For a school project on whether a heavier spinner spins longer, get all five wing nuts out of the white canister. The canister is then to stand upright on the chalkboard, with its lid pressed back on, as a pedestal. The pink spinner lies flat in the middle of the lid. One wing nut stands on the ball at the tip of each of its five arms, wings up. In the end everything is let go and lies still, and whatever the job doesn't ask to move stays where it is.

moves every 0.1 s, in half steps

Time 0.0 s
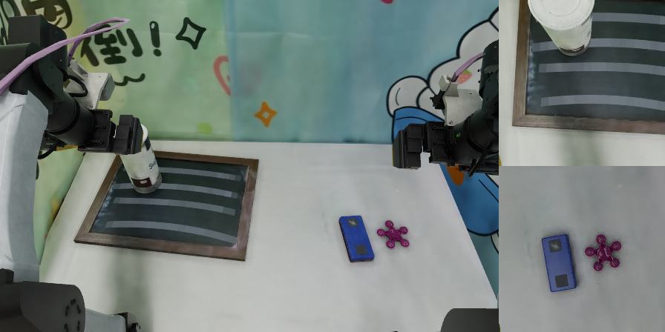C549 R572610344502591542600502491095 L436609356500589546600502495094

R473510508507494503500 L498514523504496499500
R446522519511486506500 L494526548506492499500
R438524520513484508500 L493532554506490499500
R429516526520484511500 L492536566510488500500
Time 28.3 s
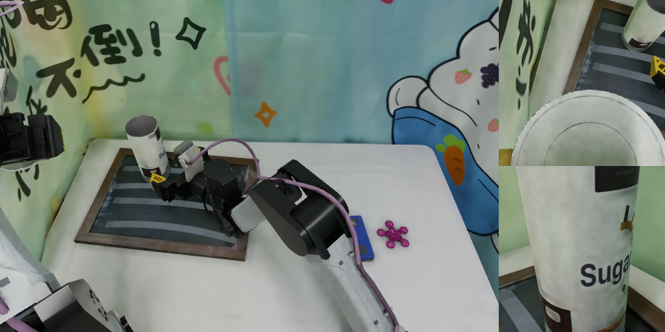C549 R447661389422506563563501578094 L413597342488582557598499521077

hold
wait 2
R477512510
R459524523
R445524535
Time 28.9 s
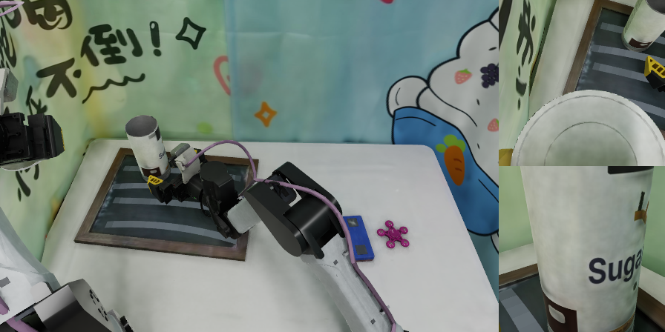C549 R443664390421505562562501579094 L413597342488582557598499521077

R447516537
R459504537
R476496528
R480498526
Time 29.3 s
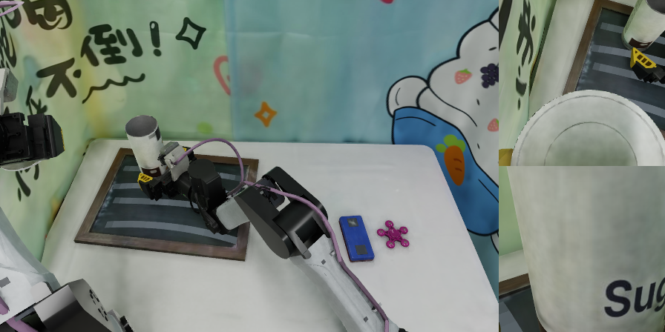C549 R437666394421504561561501579094 L413597342488582557598499521077

R481500523
R480500524
R481500521
R481500519
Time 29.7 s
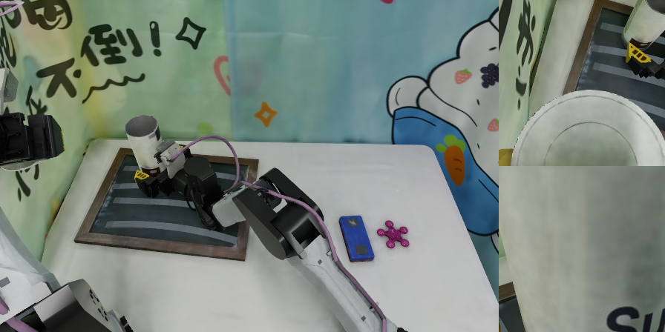C549 R434667396421505562562501579094 L413597342488582557598499521077

R483498519
R483498519
R484498517
R490496514
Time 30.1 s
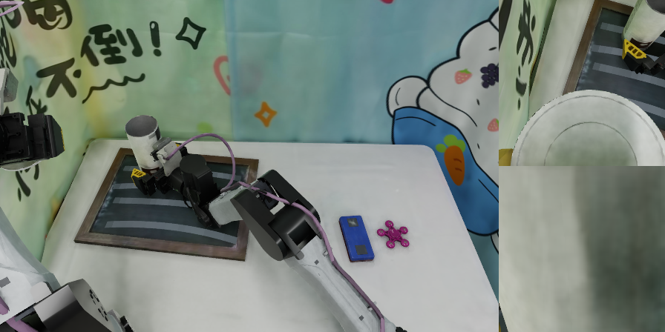C549 R432667398421505562562501579094 L413597342488582557598499521077

R494496511
R497494509
R497492509
R497492509
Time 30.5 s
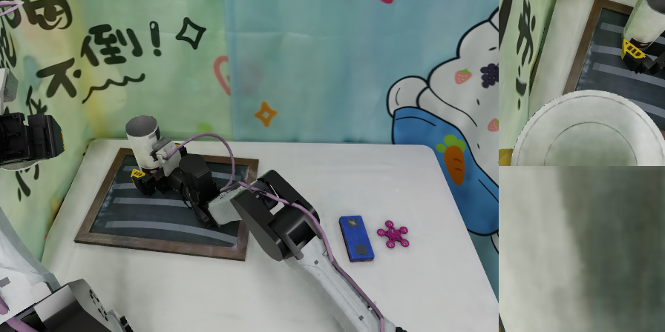C549 R432668398421506562562501579094 L413597342488582557598499521077

R497492509
R497492509
R499496504
hold
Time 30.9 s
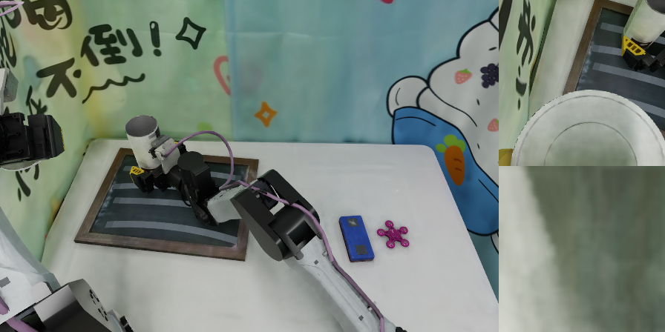C549 R431666399422506562562501578094 L413597342488582557598499521077

hold
hold
hold
hold
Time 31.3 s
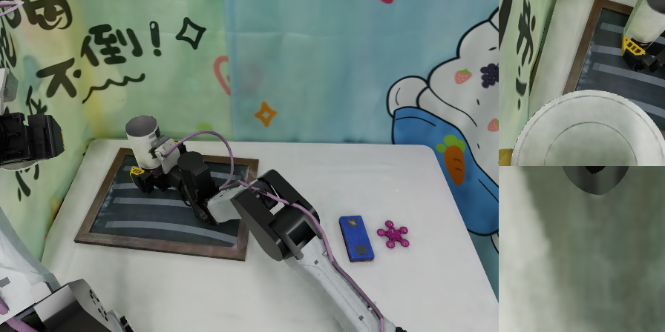C549 R431667399422506562563501578094 L413597342488582557598499521077

R500500500498498500460
R500500500498498500460
R498500498500498500460
R498500498500498500460
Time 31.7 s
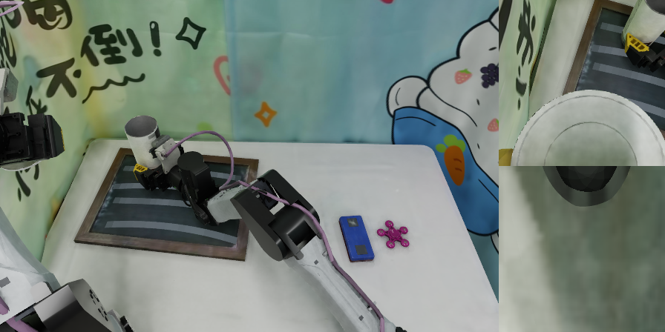C549 R432667400423506563563501577075 L413597342488582557598499521077

R498500498500498500460
R498500498500498500460
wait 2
R498482500503498504490
R498466500507498507490
R496448501510498511490
R496430501512498512490
R496416501514498514490
R496402501515498516490
R496392501514498514490
R498382500514498514490
R498384500514498514490
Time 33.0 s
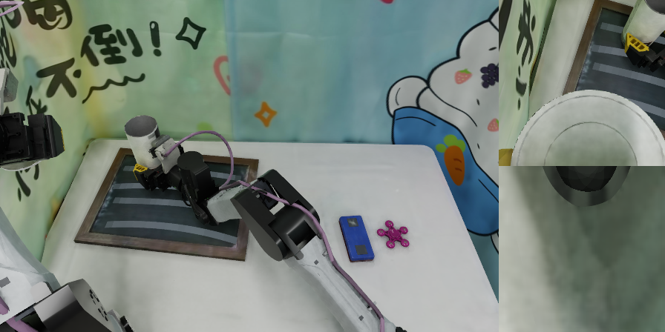C549 R432666400423507563563501578075 L413597342488582557598499521077

R498384500515498516490
R498384500517498516490
R498384500517498516490
R498384500517498516490
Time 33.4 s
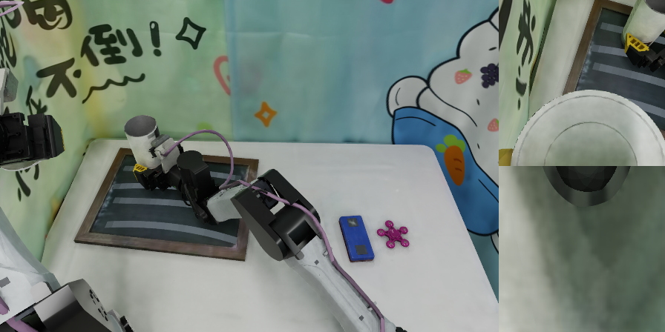C549 R432666400422507563563501578075 L413597342488582557598499521077

R498384500517498516490
R498386500517500518490
R500388502517500518490
R503394504519502519490
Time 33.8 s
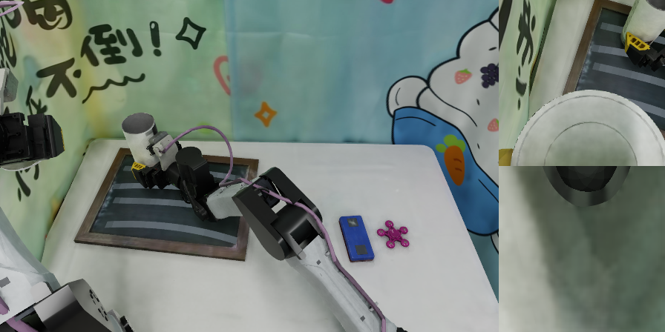C549 R431664399421508561562501579075 L413597342488582557598499521077

R503406504517502518490
R503434504514502514490
R505466503509502509490
R503494504503502506490
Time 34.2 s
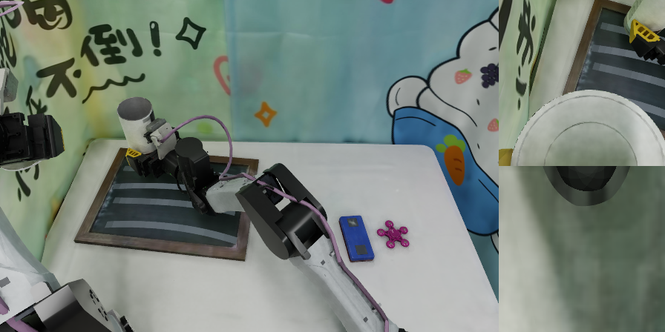C549 R431651399421498561561499579075 L413597342488582557598499521077

R503508504
R503512504
R503512504
R500514502
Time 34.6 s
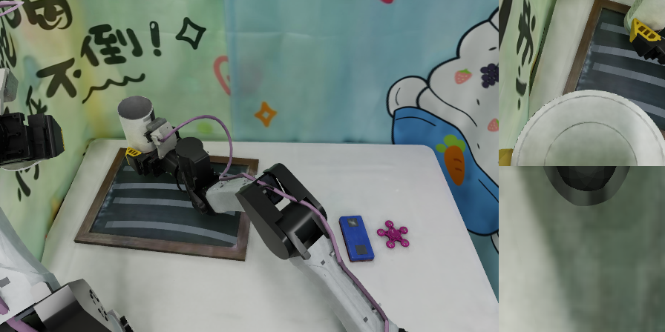C549 R431650399421496561561500579075 L413597342488582557598499521077

R500516502
R500514502
R500514502
R500514502
R500514502
R513516504501504484490
R526518508503504471490
R534520507505504459490
R541518505504506451490
R543500505508504450490
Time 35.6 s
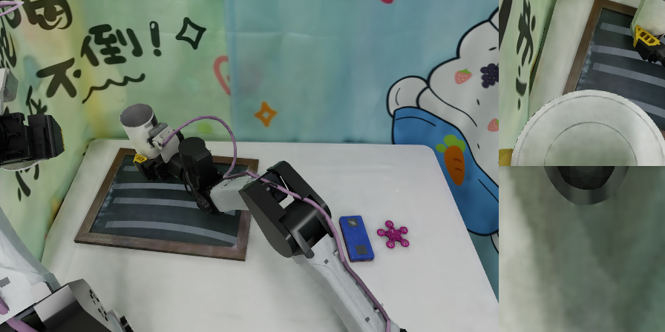C549 R435657400423509563562489578075 L413597342488582557598499521077

R541482501510502452490
R538478498512502451490
R539484494510502450490
R541498493508502448490
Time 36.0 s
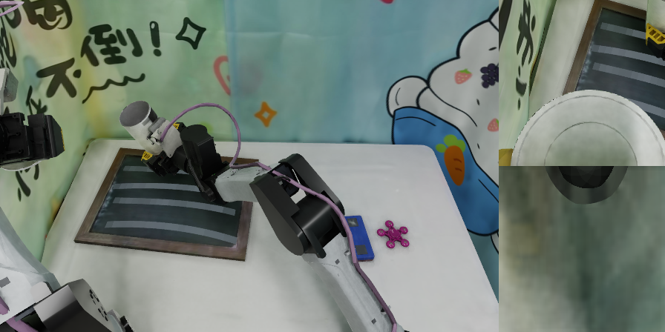C549 R439655402427521565559472575075 L413597342488582557598499521077

R545508493505502444490
R548514494505502444490
R550516494505502444490
R552512494505502444490
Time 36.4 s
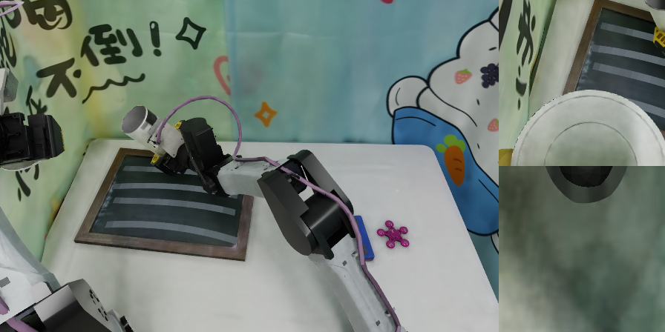C549 R445658402435534568552456573075 L413597342488582557598499521077

R551508492505502444490
R551502492505502446490
R551496492505502446490
R550490494506502448490
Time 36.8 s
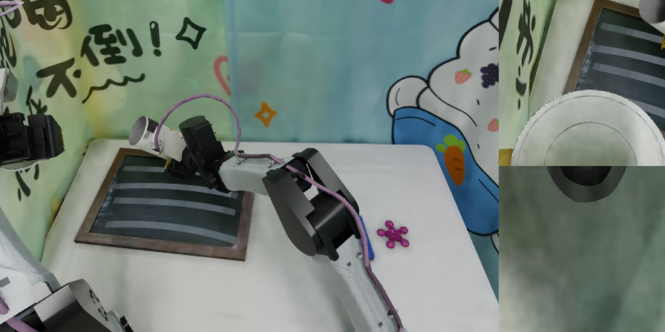C549 R451662402446548569541443571075 L413597342488582557598499521077

R550486496508502448490
R548480496508502448490
R546474497510502448490
R546472495510502450490
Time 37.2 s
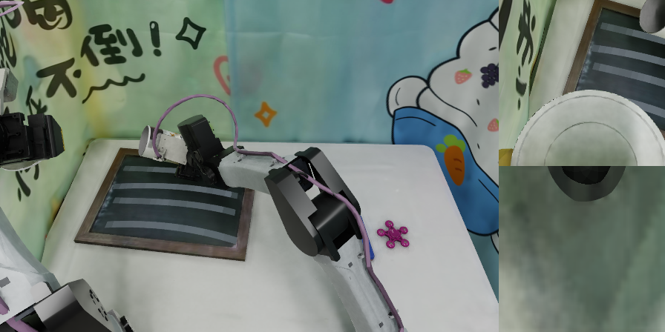C549 R456665403458556571528434569075 L413597342488582557598499521077

R548472496510502450490
R550474494508504448490
R550474494508504448490
R549478492507504446490
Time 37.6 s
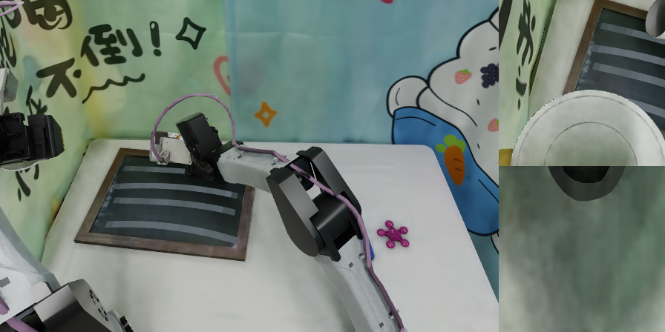C549 R464666404474561575512425565075 L413597342488582557598499521077

R549484488507502446490
R536484486503500457490
R534488486501500459490
R532486487502502461490
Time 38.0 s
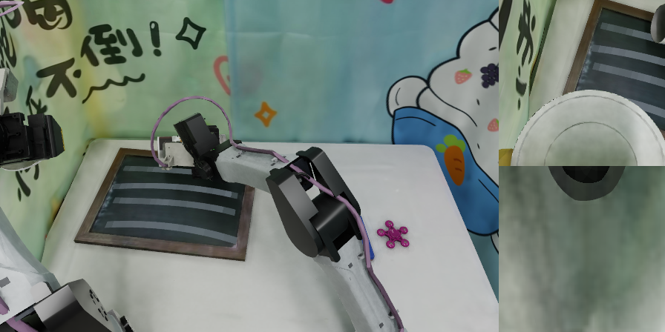C549 R468666404485562577499422562075 L413597342488582557598499521077

R532488487502502463490
R528492485501502467490
R526500486499502468490
R528504485499502466490
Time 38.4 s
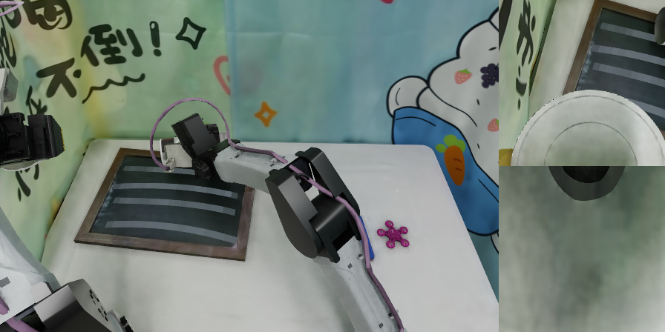C549 R471665405492560579491420560075 L413597342488582557598499521077

R528508485498504464490
R528512485498504464490
R524514486495504470490
R520518487494502475490
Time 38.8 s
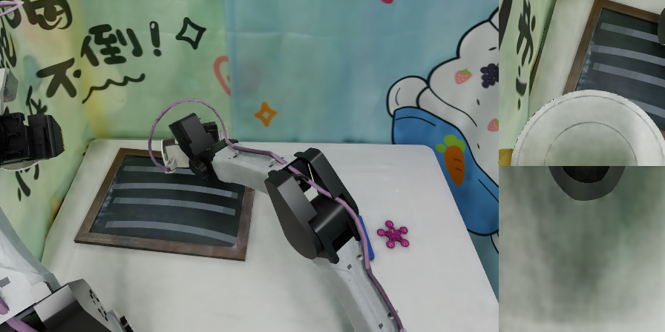C549 R472664405497558581485419557075 L413597342488582557598499521077

R520522485493502479490
R518524485491502481490
R518526483491502481490
R518526483491502481490
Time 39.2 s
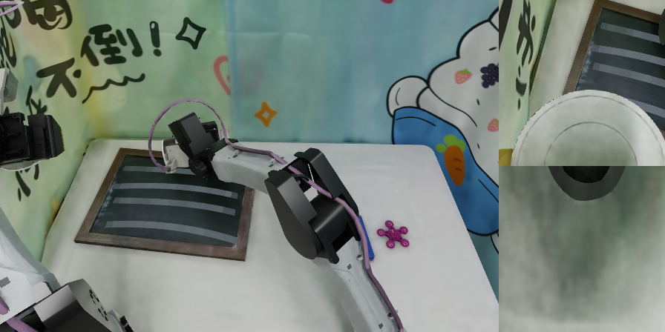C549 R473664405499558581484420557075 L413597342488582557598499521077

R516524485491502483490
R512522488492500487490
R507518491494500491490
R505512495
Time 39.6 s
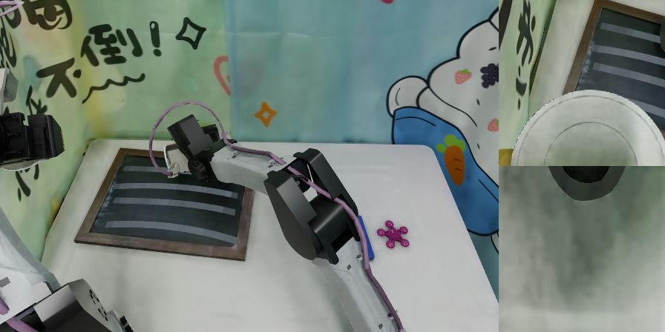C549 R474665403502561579479423560075 L413597342488582557598499521077

R502510498
R500508500
R500506500
hold
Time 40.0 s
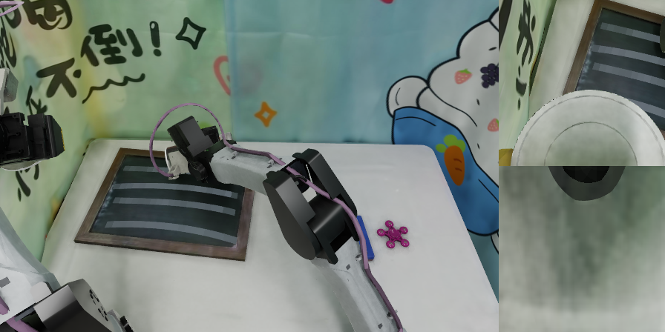C549 R475666403503561579478423560075 L413597342488582557598499521077

hold
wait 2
R492494499503500493490
R483492497506498485490
R481484493506498475490
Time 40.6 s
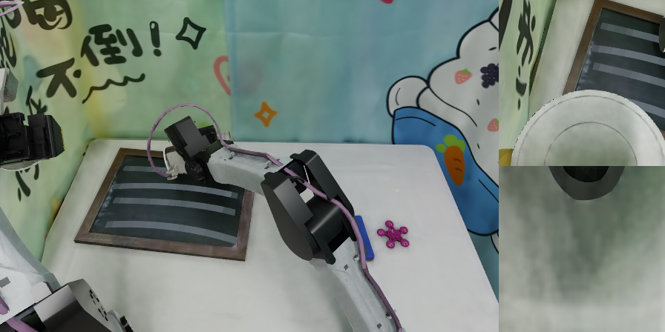C549 R473665403505560580475423559075 L413597342488582557598499521077

R484482488507500466490
R496482476505502467490
R509488468503504469490
R520492460501504471490
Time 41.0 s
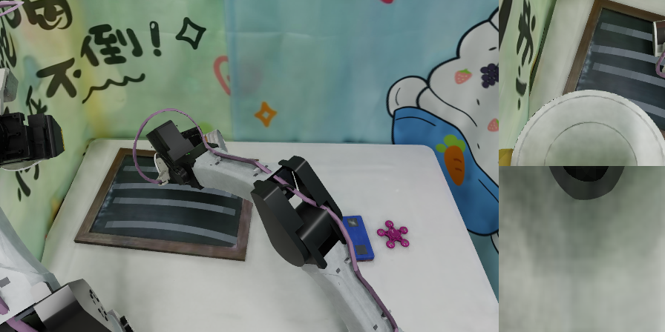C549 R469663400510556582464425556075 L413597342488582557598499521077

R522490458502506473490
R523486454502506475490
R523478452502506475490
R522470450502504477490
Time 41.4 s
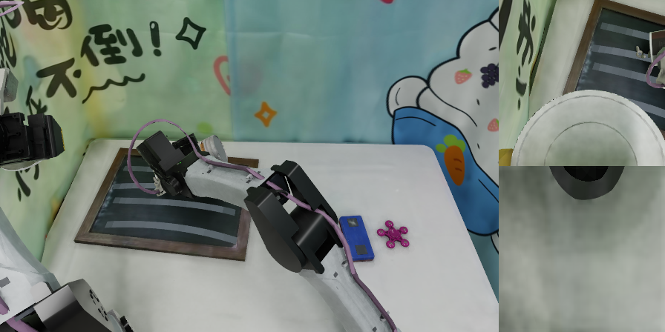C549 R469664395516553583459427555075 L413597342488582557598499521077

R526470445500502476490
R527470441500502474490
R527470443499504472490
R527470443499504472490
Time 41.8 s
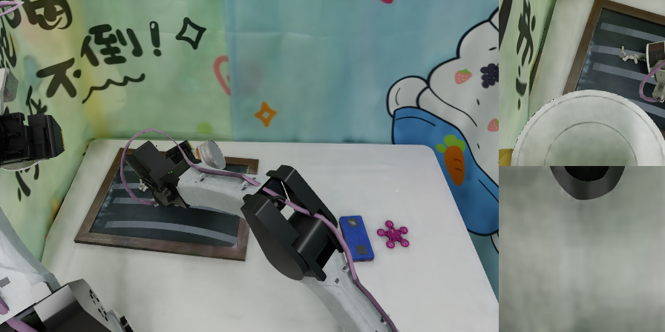C549 R468661388521550584452430553075 L413597342488582557598499521077

R530470445501504471490
R531472442499504472490
R531472442501506471490
R533472444501506471490
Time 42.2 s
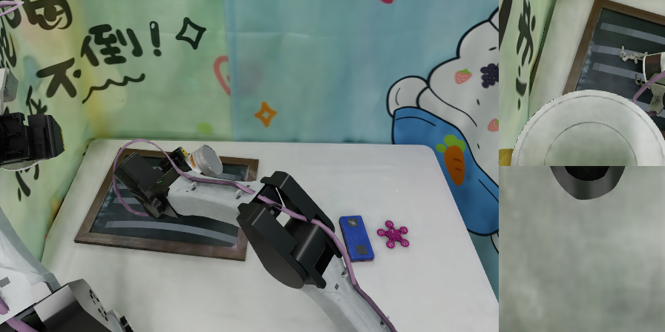C549 R467660381525546585445434552075 L413597342488582557598499521077

R533472444501506471490
R535472444501506469490
R535470444501506467490
R535470444501506467490
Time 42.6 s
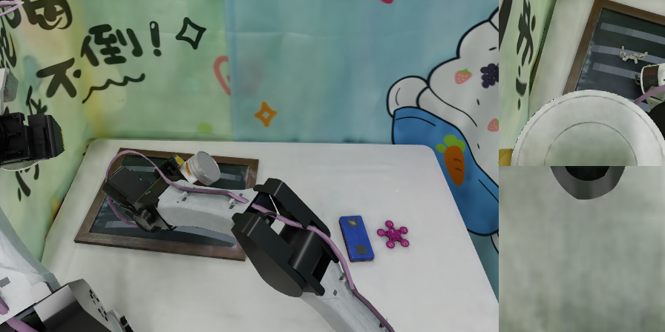C549 R466658375529542586440438551075 L413597342488582557598499521077

R533470444501504467490
R534470446500504465490
R532468446502504465490
R529466457502504465490
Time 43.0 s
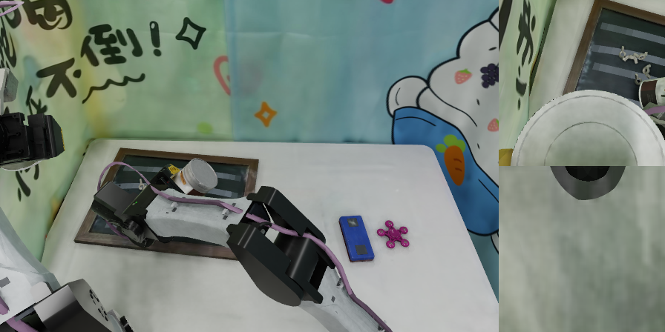C549 R465656367531540586434444550075 L413597342488582557598499521077

R527464469505506467490
R529470481507506466490
R530482487506506465490
R541486491504506465490
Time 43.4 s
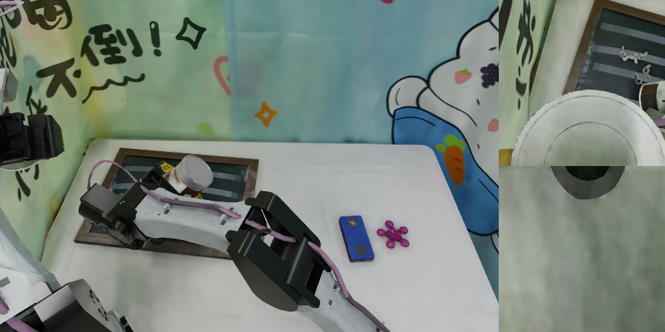C549 R464650365533537587432445549075 L413597342488582557598499521077

R546480495501506467490
R550454498499506484490
R553428502500506498490
R549432502
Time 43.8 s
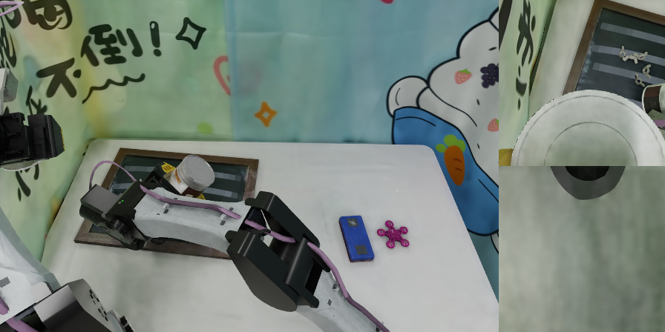C549 R466649364534537587431447550075 L413597342488582557598499521077

R546436499
R542454497499504492490
R538478494496504488490
R536486494496504487490
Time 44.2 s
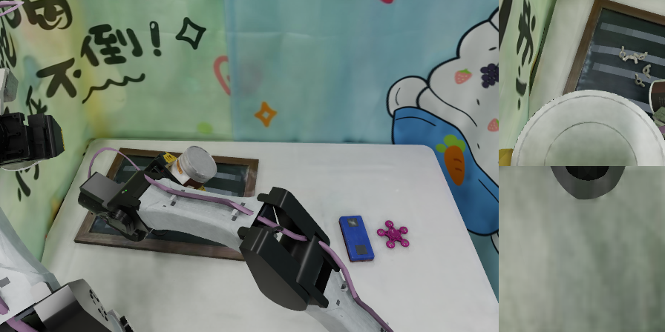C549 R467643365533537587434444549075 L413597342488582557598499521077

R536486494496504487490
R532486495498504488490
R528486496499502492490
R519486495
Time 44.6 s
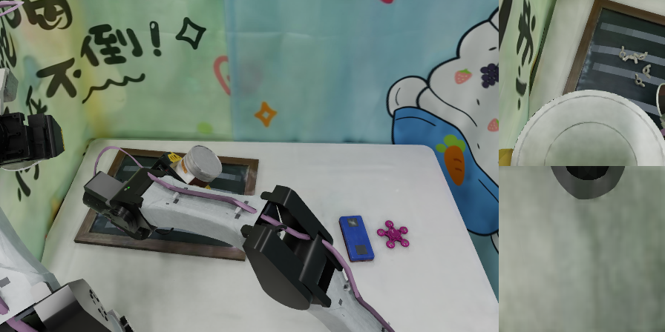C549 R470643365536537586432447551075 L413597342488582557598499521077

R512492496
hold
R500504500
R498504502
R498504502
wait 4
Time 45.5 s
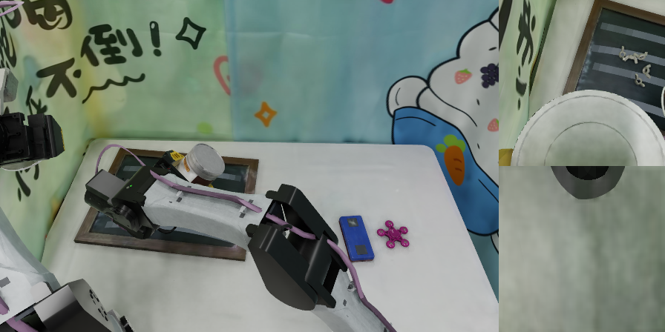C549 R471641364536537586432448551075 L413597342488582557598499521077

R498504500
R498504500
R498504500
R498506500
R502508500492498511490
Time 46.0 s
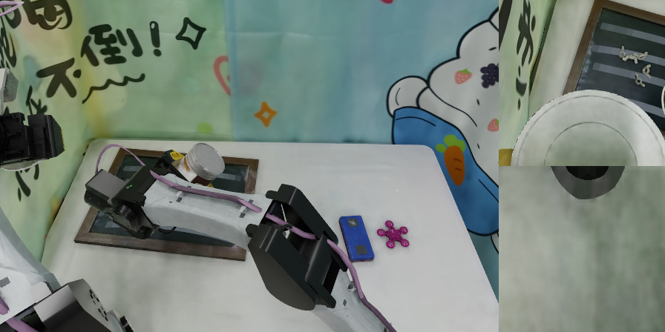C549 R471641364536536586432447551075 L413597342488582557598499521077

R504510499484496527490
R508510499478494540490
R506496497474492553490
R496484499473490561490
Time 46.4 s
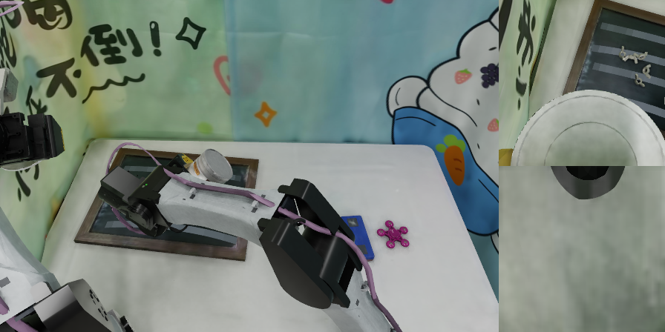C549 R475645364532547582437445555075 L413597342488582557598499521077

R485484496474488565490
R479496495472486563490
R474504492470484564490
R470506491468482564490
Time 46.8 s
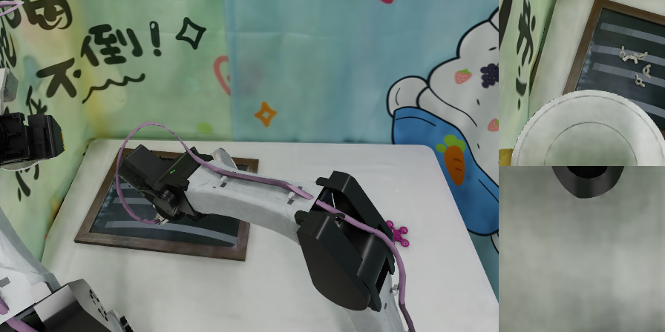C549 R478645364518562577450439561075 L413597342488582557598499521077

R466502491470482568490
R462494492471482570490
R458490491471482572490
R452486492473482573490
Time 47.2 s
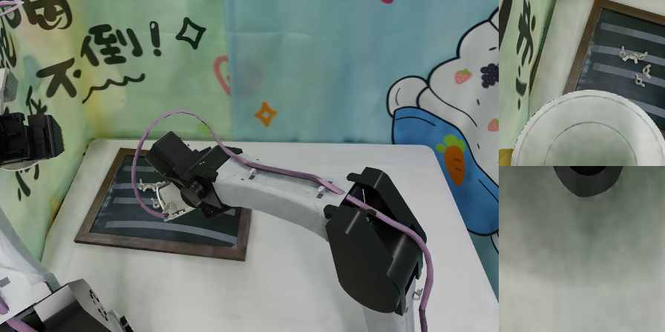C549 R480649364502574568461439568075 L413597342488582557598499521077

R449484488474480575490
R445482487474480575490
R443478487472478577490
R439472488474478579490
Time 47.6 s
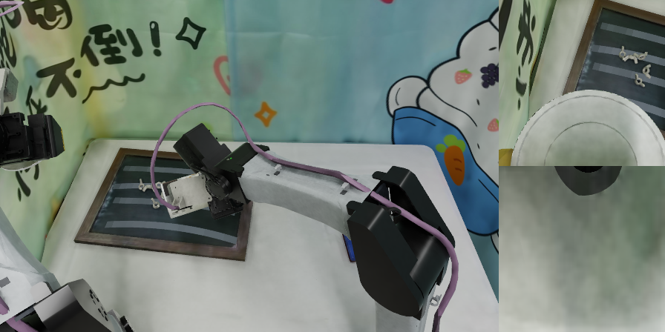C549 R481652363484581557473441576075 L413597342488582557598499521077

R439468488474478579490
R439464486475476581490
R437458484477476581490
R436454482477474581490
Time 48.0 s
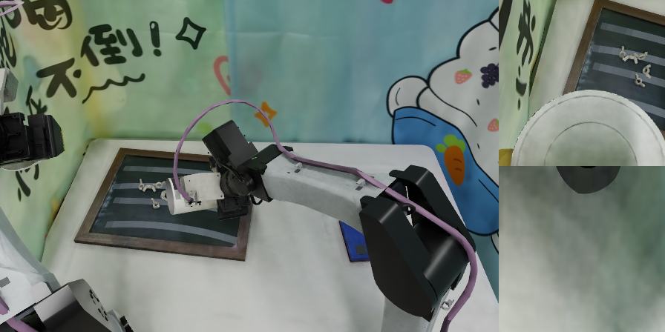C549 R482656363466582547485446583075 L413597342488582557598499521077

R434450482477472581490
R434446480479472582490
R436444480479472582490
R440440477479470582490
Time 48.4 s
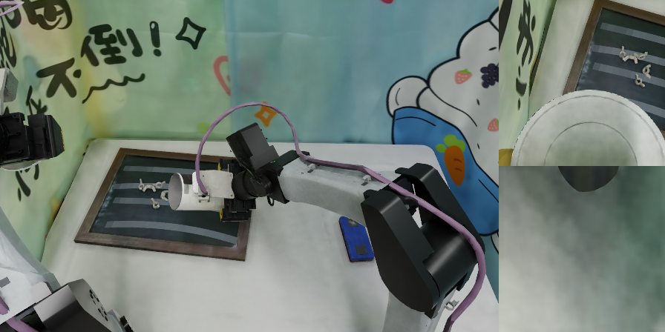C549 R482659363447577536496455589075 L413597342488582557598499521077

R440436477479468582490
R442436477479468582490
R443440473479466582490
R447448470479464580490
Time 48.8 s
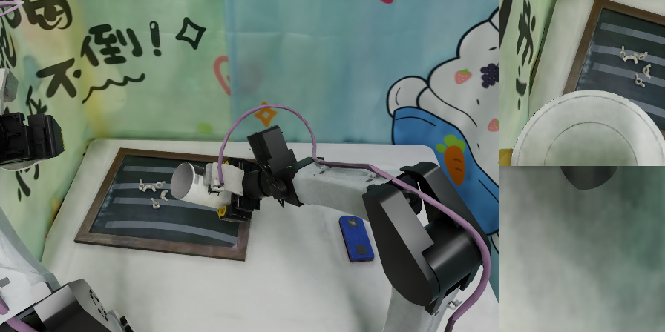C549 R481658363429564529506464593075 L413597342488582557598499521077

R450456468476464579490
R456462467476462577490
R460462464476462575490
R464458463478462575490
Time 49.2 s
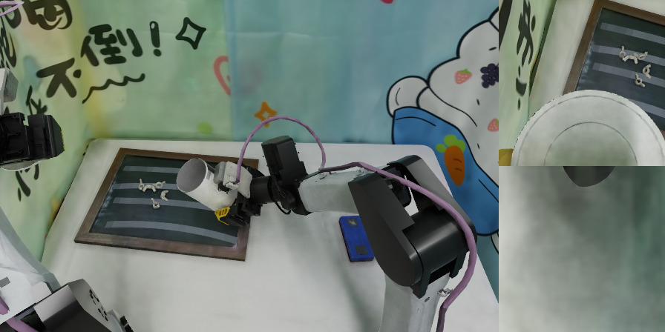C549 R480662363415549522512478597075 L413597342488582557598499521077

R468454463482460574490
R472454462483460572490
R477456461485460569490
R481464458488460565490
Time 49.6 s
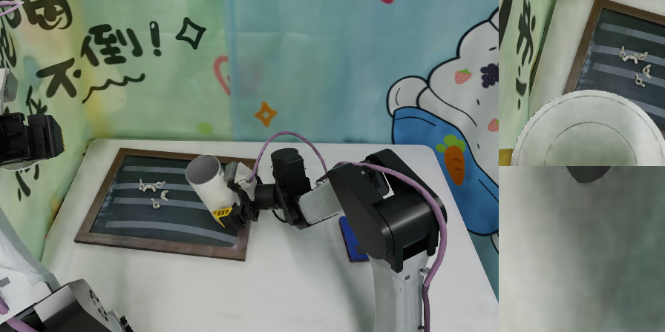C549 R478664364406529517516494599075 L413597342488582557598499521077

R485472456492460560490
R488466453499462547490
R492470453505464534490
R494478450510466523490
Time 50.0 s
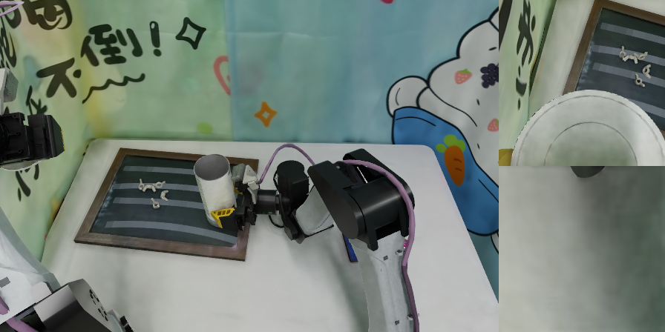C549 R477665364402513513514503599075 L413597342488582557598499521077

R494488452511468516490
R495494454510468513490
R495496458508472509490
R496496464508474509490
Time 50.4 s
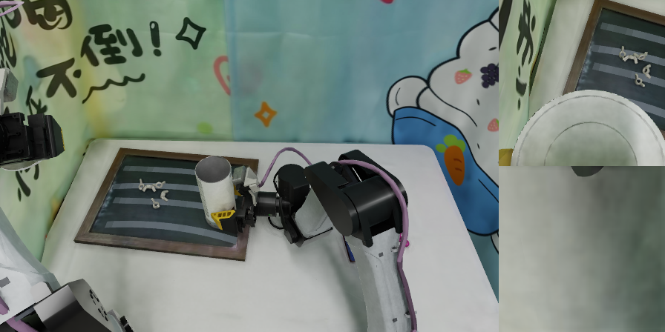C549 R477666363401510512513503599075 L413597342488582557598499521077

R497498466505476507490
R495500470505480507490
R496504476501482506490
R496504476501482504490
